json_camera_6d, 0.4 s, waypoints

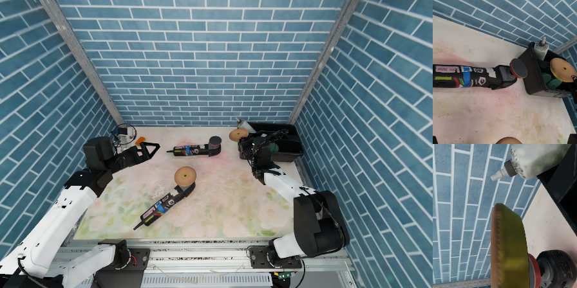R 128 -20 786, -28 -52 81, 28 76 59, 17. L -270 21 651, 53 -33 78, 75 -25 -62, 92. Camera 798, 1 -64 -77
{"right": {"position": [0.128, -0.020, 0.786], "rotation": [0.918, -0.390, 0.064, 0.282, 0.760, 0.586], "gripper": 0.017}, "left": {"position": [-0.270, 0.021, 0.651], "rotation": [-0.396, -0.911, -0.112, 0.747, -0.249, -0.617], "gripper": 0.092}}

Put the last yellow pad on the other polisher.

{"right": {"position": [0.036, -0.035, 0.804], "rotation": [0.917, -0.321, 0.236, 0.150, 0.827, 0.542], "gripper": 0.011}, "left": {"position": [-0.270, 0.022, 0.651], "rotation": [-0.396, -0.912, -0.111, 0.747, -0.249, -0.617], "gripper": 0.093}}
